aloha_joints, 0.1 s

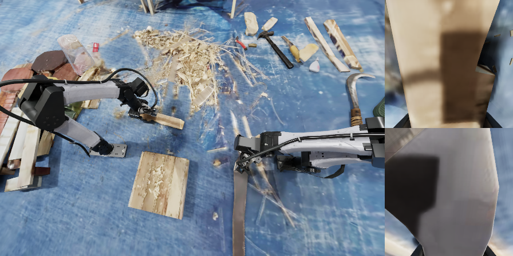R joints 83 94 48 -45 0 -64, 30 -247 15, -2 -2 -100, 55 83 -3, 48. L joints -33 98 53 -46 1 67, 223 342 20, -2 0 -100, -98 18 2, 64. Camera -90 4 730, 33 6 -94, 8 -100 -3
[-0.582, 1.707, 0.917, -0.803, 0.020, 1.176, 0.70, 1.444, 1.649, 0.832, -0.784, -0.009, -1.112, 0.53]

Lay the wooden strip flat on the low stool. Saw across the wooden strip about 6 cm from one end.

[-0.577, 1.612, 0.991, -0.934, 0.021, 1.154, 0.26, 1.441, 1.550, 0.914, -0.921, -0.005, -1.089, 0.05]
